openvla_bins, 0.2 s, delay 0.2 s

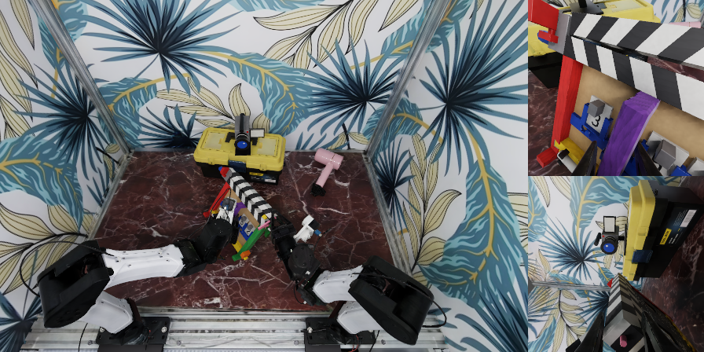R 33 124 796, -34 -77 54, 3 56 82, 32. L -108 132 853, 23 -43 87, 95 31 -10, 33. Camera 898, 2 -62 -79

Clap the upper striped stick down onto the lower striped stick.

129 127 127 129 127 130 0 127 130 129 123 131 134 82
